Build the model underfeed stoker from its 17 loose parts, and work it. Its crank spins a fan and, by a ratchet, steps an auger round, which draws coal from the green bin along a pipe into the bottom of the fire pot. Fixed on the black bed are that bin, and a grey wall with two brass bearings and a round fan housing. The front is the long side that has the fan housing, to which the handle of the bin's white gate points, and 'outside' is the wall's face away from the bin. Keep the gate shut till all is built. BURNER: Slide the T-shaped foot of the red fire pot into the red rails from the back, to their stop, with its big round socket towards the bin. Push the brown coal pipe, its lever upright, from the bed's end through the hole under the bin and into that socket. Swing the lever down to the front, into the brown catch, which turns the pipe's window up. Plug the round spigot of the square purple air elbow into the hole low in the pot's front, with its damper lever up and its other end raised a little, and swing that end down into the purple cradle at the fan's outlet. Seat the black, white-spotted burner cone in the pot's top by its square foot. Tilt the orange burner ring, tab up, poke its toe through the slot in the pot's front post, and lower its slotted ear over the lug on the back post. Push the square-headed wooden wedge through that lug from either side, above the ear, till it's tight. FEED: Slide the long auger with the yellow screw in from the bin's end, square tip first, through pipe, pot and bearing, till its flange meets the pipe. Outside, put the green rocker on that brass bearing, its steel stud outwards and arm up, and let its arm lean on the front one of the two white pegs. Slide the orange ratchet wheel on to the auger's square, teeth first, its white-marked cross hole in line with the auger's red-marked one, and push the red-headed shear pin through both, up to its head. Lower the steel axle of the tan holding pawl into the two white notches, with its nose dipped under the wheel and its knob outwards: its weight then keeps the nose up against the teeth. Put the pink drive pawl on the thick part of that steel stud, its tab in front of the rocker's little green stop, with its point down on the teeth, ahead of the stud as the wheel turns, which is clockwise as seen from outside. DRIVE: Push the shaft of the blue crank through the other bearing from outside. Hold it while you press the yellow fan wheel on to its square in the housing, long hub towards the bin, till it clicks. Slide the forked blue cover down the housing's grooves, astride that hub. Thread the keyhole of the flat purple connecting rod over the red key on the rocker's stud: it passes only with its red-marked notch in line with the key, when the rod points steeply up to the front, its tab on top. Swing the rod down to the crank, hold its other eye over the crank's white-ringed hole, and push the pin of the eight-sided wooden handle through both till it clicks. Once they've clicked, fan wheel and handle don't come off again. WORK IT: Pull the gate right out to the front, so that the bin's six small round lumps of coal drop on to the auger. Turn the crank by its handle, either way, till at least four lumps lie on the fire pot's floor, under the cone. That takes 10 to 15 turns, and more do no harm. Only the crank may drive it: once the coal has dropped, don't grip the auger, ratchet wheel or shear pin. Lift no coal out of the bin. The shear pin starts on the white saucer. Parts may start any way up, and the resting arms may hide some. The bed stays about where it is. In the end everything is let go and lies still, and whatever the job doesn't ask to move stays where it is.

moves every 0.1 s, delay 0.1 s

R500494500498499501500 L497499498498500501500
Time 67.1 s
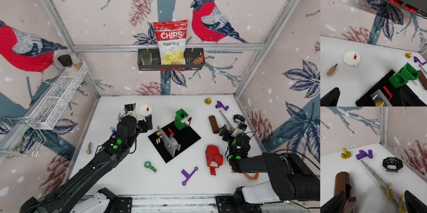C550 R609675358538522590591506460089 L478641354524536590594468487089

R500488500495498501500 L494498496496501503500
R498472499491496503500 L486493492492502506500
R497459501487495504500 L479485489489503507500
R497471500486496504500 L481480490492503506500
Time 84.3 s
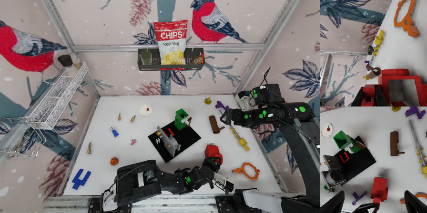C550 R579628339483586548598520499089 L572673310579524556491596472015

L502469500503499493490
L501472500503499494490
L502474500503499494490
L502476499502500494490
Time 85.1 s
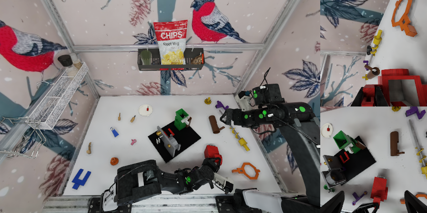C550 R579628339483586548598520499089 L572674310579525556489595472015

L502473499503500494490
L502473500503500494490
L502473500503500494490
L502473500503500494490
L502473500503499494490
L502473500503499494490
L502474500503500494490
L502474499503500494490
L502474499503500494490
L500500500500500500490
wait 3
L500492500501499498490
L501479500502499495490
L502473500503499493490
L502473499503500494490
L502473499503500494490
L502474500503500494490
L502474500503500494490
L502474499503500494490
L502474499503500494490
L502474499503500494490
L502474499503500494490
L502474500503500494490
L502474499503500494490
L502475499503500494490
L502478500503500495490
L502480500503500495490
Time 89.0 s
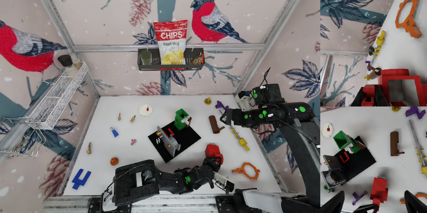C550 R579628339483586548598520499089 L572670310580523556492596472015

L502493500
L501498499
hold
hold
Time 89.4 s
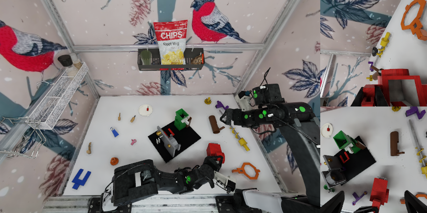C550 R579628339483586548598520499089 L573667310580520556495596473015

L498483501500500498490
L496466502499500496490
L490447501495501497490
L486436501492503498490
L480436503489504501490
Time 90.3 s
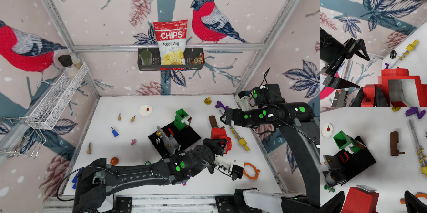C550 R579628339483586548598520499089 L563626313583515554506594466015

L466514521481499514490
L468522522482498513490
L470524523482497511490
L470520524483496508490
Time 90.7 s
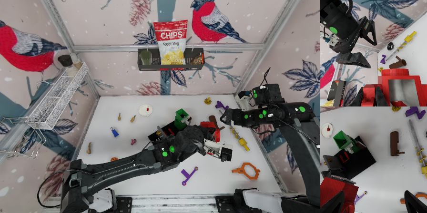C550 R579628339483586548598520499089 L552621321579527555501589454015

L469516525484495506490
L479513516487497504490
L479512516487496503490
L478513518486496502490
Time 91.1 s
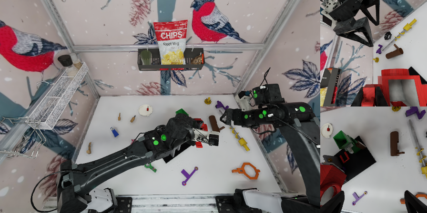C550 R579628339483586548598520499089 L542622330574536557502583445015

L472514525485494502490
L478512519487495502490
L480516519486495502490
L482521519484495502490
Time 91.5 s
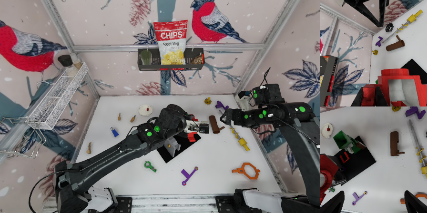C550 R579628339483586548598520499089 L534622338569541560506579439015

L479526525482494502490
L483527523484494503490
L482528524484494503490
L483530523482494502490
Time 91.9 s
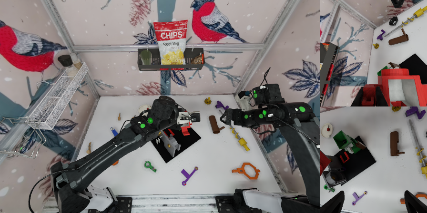C550 R579628339483586548598520499089 L526621346565544562513574434015

L478531528480493501490
L483529522483494502490
L483529521482494501490
L483530521481495500490
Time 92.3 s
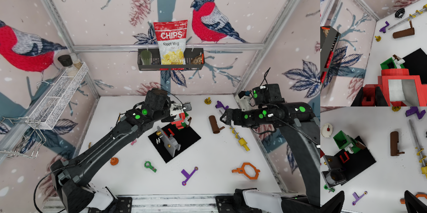C550 R579628339483586548598520499089 L518622354560549564520568429015

L478530527479493499490
L482530522482494500490
L482531521481494500490
L483531520479495498490
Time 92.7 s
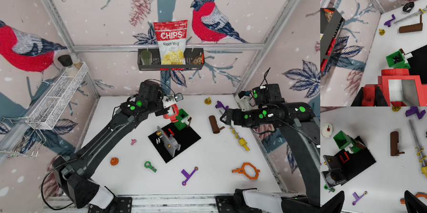C550 R579628339483586548598520499089 L509622363555553565529560426015

L479530526478493497490
L482531520481494498490
L482534519480494498490
L483536519478495496490
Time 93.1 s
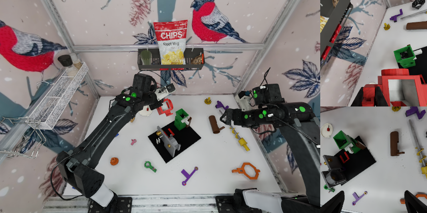C550 R579628339483586548598520499089 L501622371552556565538553424015

L479535526477493494490
L482535520480494496490
L485543517479495496490
L489549516477496494490
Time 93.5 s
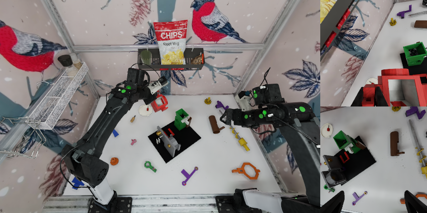C550 R579628339483586548598520499089 L494623379549559564546545424015

L488551521477496492490
L490561520476496492490
L495568515476497492490
L503571510476499491490
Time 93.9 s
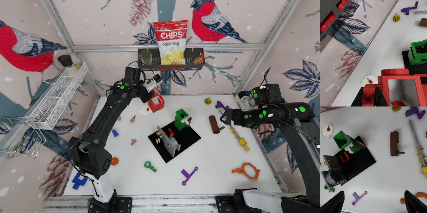C550 R579628339483586548598520499089 L489630386548563561553534422015

L508562504479501492490
L511566501479501492490
L513570498479502491490
L516576496478502491490
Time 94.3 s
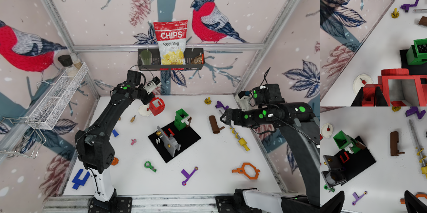C550 R579628339483586548598520499089 L490640389551566555555524420015

L514570495479502492490
L516569492479502492490
L519565488480503492490
L521564485480504492490
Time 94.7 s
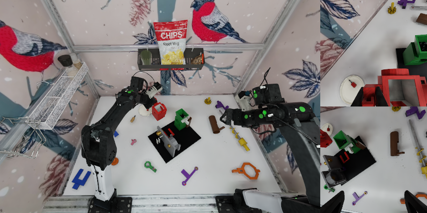C550 R579628339483586548598520499089 L493652390555568549556514418015

L518556486482503493490
L516540482486503494490
L516524478490503494490
L515521478491502495490
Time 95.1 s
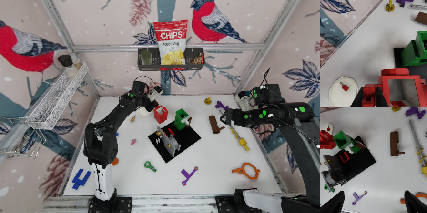C550 R579628339483586548598520499089 L495659389557568546556508418015

L512517479491502496490
L509511483492501496490
L506511485492501497490
L504517486491501498490
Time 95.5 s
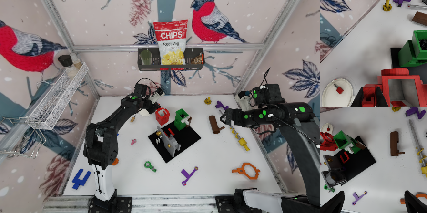C550 R579628339483586548598520499089 L497661388558567546556508418015

L503522485490501499490
L502526486489501500490
L501529486488501500490
L500531487488501501490
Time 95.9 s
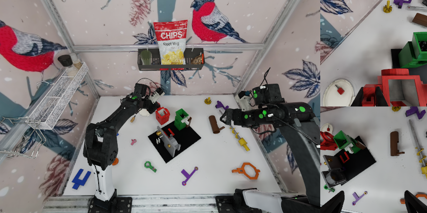C550 R579628339483586548598520499089 L497660388558567546556508418015

L500533487488501501490
L500533487487501501490
L500533487488501501490
L501533487488501501490
L501533487488501501490
L501533487488501501490
L501533487488501501490
L501533487488501501490
L500531488488501501490
L500527489489501501490
L501519491491501500490
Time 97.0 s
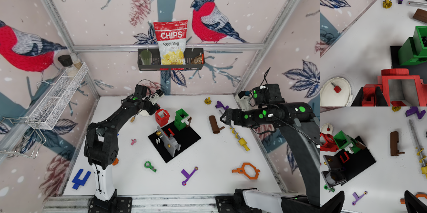C550 R579628339483586548598520499089 L497665387557570543556505417015

L502511492494501499490
L502507494495501499490
L502507494496501499490
L502507494496501499490
L502507494496501499490
L502506495496501498490
L502506495496501498490
L502506495496501498490
L502506495496501499490
L503505495496501499490
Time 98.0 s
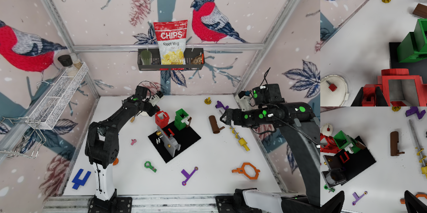C550 R579628339483586548598520499089 L497667386557571541556503417015

L502505496497500499490
L502505497497500499490
L501504497
L501503498
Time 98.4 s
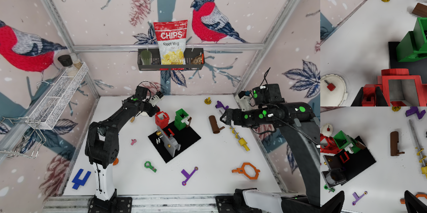C550 R579628339483586548598520499089 L497668385557572540556502417015

L501503498
L502503498
L502503497
L502503498
L502503498
L502503498
L501503498
L502503498
L501503498
L503505496497501499490
L504507494497501498490
L506505492497501498490
L508503491498501497490
L508497494500501497490
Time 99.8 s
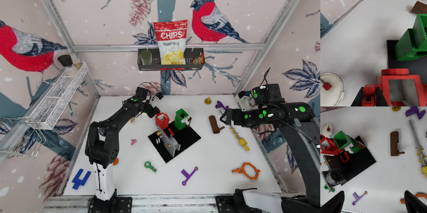C550 R579628339483586548598520499089 L497670383558573537556498417015

L508494496501502497490
L507493496501502497490
L506493496
L505493497
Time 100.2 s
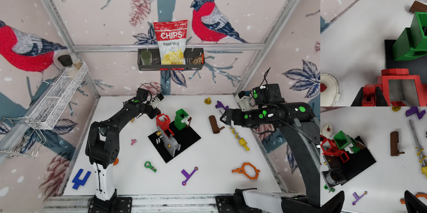C550 R579628339483586548598520499089 L498671383559572537555497417015

L503495499501501499490
L502498500501500500490
L501499501
L501499501
L501499501
L501499501
L501498501
L501499501
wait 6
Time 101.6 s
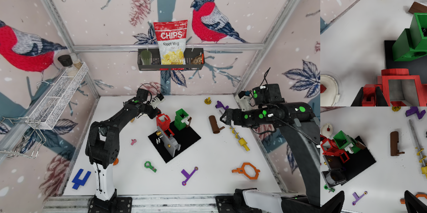C550 R579628339483586548598520499089 L498671383559572537555497417015

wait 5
L500500500
L501500499
L502500498
L502500496
L502500495
L502501493
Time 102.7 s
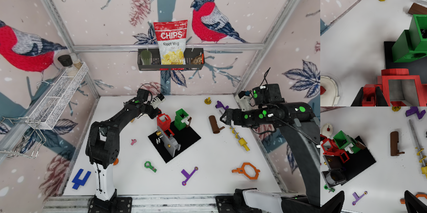C550 R579628339483586548598520499089 L499671383560571537555498416015

L503501491
L503501490
L502501490
L501501490
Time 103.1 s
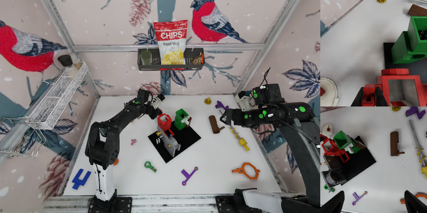C550 R579628339483586548598520499089 L500670383560570539555499416015

L501501491
L501502491498500502490
L501502491498500502490
L501502491498500502490
L501502491498501502490
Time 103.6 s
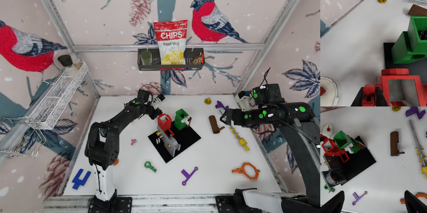C550 R579628339483586548598520499089 L500670382560570539555499417015

L501502491497501502490
L501502491497501502490
L501502491497501502490
L501502491497501502490
L501502491498501502490
L501502492497501502490
L500502492497501501490
L500502492497501501490
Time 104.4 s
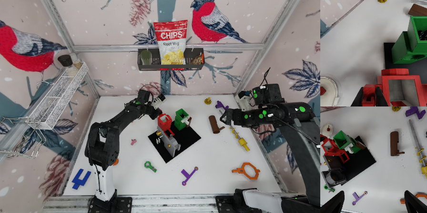C550 R579628339483586548598520499089 L500670382559570540556500417015

L500502492497501501490
L500502492497501501490
L500502492497501501490
L500502492497501501490
L500502492497501501490
L500502492497501501490
L500503493497501500490
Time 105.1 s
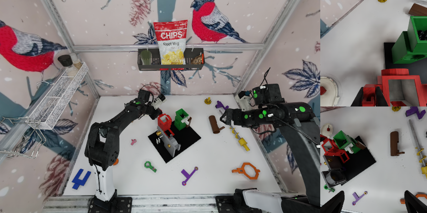C550 R579628339483586548598520499089 L500670382558571540556501417015

L500502493
L501502494
L501502496
L501501497
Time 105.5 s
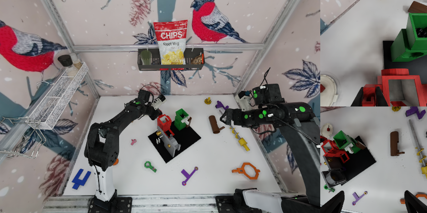C550 R579628339483586548598520499089 L500670381558572538555499417015

L498506501498500500490
L495512503495500501490
L494513506495500500490
L492514508494500500490
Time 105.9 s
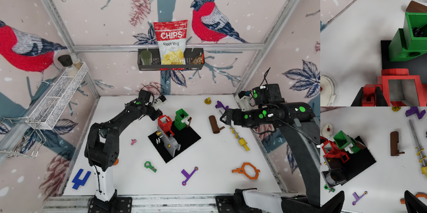C550 R579628339483586548598520499089 L501671380558572537555498416015

L491513510495500500490
L491512510495501500490
L490512511496500500490
L489512512496499500490
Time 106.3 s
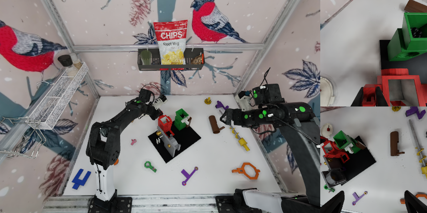C550 R579628339483586548598520499089 L501671380559573534553497415015

L488512511497498500490
L488512511497497500490
L488503512500497499490
L489494512503496498490
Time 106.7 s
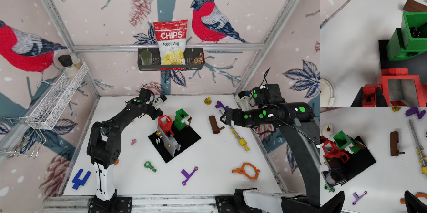C550 R579628339483586548598520499089 L501671380559573533551497414015

L489495512503496499490
L489495512503496499490
L489495512503496499490
L489495512503496499490
L489495512503496499490
L489495512503496499490
L490495512503496499490
L491495511503496499490
L491495511503496500490
L492495511503496500490
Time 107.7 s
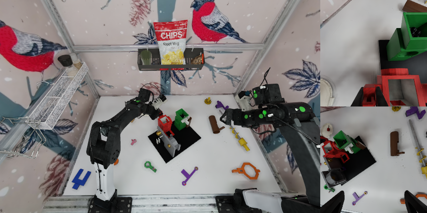C550 R579628339483586548598520499089 L501671380560573533551496414015

L492495511503496500490
L492495511503496500490
L492495511503496500490
L492495511503496500490
L492495511503496500490
L492495511503497500490
L492495511503497500490
L493495510503497500490
L493495510503497500490
L493495510503497500490
L493495510503497500490
L493495510503497500490
L493495510503497500490
L494495510503497500490
L494495510503497500490
L494495510503497500490
L494495510503497500490
L491495512504496500490
L489494514504495501490
L489495514504495501490
L488496513503495501490
L487498512503494502490
L487498512503494502490
L488498512503495502490
L490498510502496501490
L492498508502497501490
L493498507502497501490
L493498507502497501490
L493498508502497501490
L493498508502497501490
L493498508502497501490
L493498507502497501490
L493498508502497501490
L493498508502497501490
L493498508502497501490
L493498508502497501490
L493498508502497501490
L493498508502497501490
L493498508502497501490
L493498508502497501490
L491498510503496501490
L488497512503495501490
L487497514503494501490
L487497514503494501490
L488497513503494501490
L490497511503495501490
L492498509502496501490
L494498507502497501490
L494498507502497501490
L493498508502497501490
L493498507502497501490
L493498507502497501490
L493498507502497501490
L494498507502497501490
L493498507502497501490
L493498508502497501490
L493498507502497501490
L493498507502497501490
L493498507502497501490
L493498508502497501490
L493498507502497501490
L493498508502497501490
L493498507502497501490
L494498507502497501490
L493498508502497501490
L493498508502497501490
L491499511502496501490
L489500514501496501490
L487503516500495502490
L485505518499495502490
L485506518500495502490
L486505517500495502490
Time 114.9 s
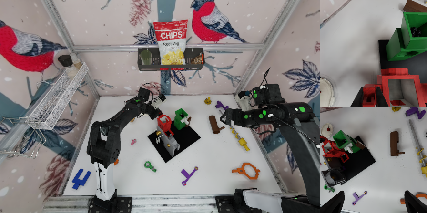C550 R579628339483586548598520499089 L500671381560573532551495414015

L487505515500495502490
L490505514500495502490
L491505513500496502490
L493499510501496501490
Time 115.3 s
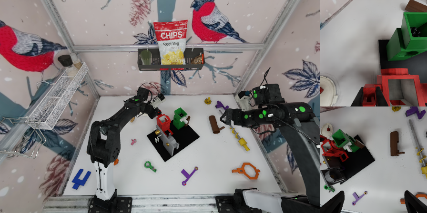C550 R579628339483586548598520499089 L499671382560573533552495415015

L495494507502497500490
L495494507502497500490
L495494507502497500490
L495494507502497500490
L495494507502497500490
L495495507502497500490
L495495507502497500490
L495494507502497500490
L495495507502497500490
L495495507502497501490
L495495507502497500490
L495495507502497500490
L495495507502497500490
L495495507502497500490
L492497511502495501490
L489499513502494501490
L487501515502494501490
L487501515502494501490
L486500517502494501490
L485500518502494501490
L485500518502494501490
L486499517502494501490
L490499514502495501490
L493499510502496501490
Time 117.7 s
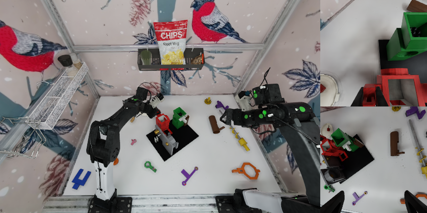C550 R579628339483586548598520499089 L497671383559573533553495415015

L497498507502498501490
L497498507
L497499507
L497498507
L497498507
L497498507502498501490
L497498507
L497498507502498501490
L497498507
L497499507
L497498507502498501490
L497498507
L497498507
L497498507
L496499507502498501490
L496498510502497501490
L496497512503496501490
L496497512503496501490
L496497512503496501490
L496498509502497501490
L497498507
L497498507
L497498507
L497498507
L497498507
L497498507
L497498507
L497498507
L497498507
L497498507
L497498507
L497498507
L497498507
L497499507
L497499507
L497499507
L497498507
L497498507
L496499507
L495499507501497501490
L494499508501497501490
L492499508501497501490
L491500509501496501490
L491500509501496501490
L491500509501496501490
L491500509501496501490
L491500509501496501490
L491500509501496501490
L491500509501496501490
L491500509501496501490
L492500509501496501490
L491500509501496501490
L491500509501496501490
L491500509501496501490
L491500509501496501490
L491500509501496501490
L488500512502495501490
L486499514502494501490
L484499516502493501490
L484499516502493501490
L484499516502493501490
L485499515502493501490
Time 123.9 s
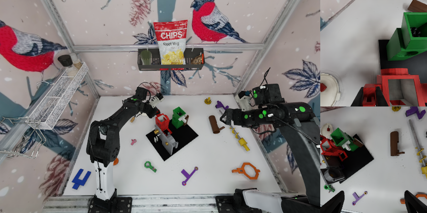C550 R579628339483586548598520499089 L497671383559573534554495416015

L489499512502495501490
L492500510502496501490
L495500507501497501490
L496500506
L496500506
L496500506
L496500507
L496500506
L496500506
L496500506
L496500506
L496500506
L496500506
L496500506
L496500506
L496500506
L496500506
L496500506
L496500506
L496500506
L496500507
L496500507
L495500509502497501490
L495499511503496501490
L495499511503496501490
L495499511503496501490
L495500509502497501490
L496500506
L496500506
L496500506
L496500506
L496500506
L496500506
L496500506
L496500507
L496500506
L496500506
L496500506
L496500506
L496500506
L496500506
L496500506
L496500506
L496500506
L496500506
L496500506
L498500504501498501490
L499500501500500500490
L500500500
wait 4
L501500499
L502501497
L503501493499498500490
L505502489
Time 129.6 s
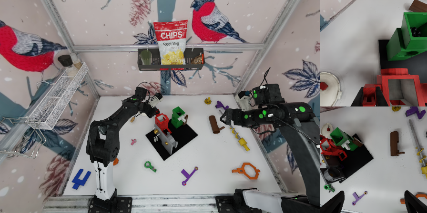C550 R579628339483586548598520499089 L496671383559573534554495416015

L507502487499497500490
L510502484498497500490
L512502482498498500490
L516503480
